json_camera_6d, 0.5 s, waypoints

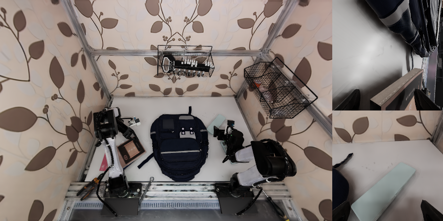R 376 115 922, -1 -54 84, 100 4 4, 93. L -205 192 930, 73 65 19, 31 -8 -95, 70. Camera 880, 0 -64 -77
{"right": {"position": [0.376, 0.115, 0.922], "rotation": [0.052, -0.840, -0.540, 0.999, 0.038, 0.037], "gripper": 0.093}, "left": {"position": [-0.205, 0.192, 0.930], "rotation": [0.602, -0.755, 0.261, 0.315, -0.076, -0.946], "gripper": 0.070}}

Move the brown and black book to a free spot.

{"right": {"position": [0.376, 0.115, 0.922], "rotation": [0.052, -0.840, -0.540, 0.999, 0.038, 0.037], "gripper": 0.093}, "left": {"position": [-0.195, 0.199, 0.921], "rotation": [0.600, -0.759, 0.251, 0.286, -0.089, -0.954], "gripper": 0.069}}
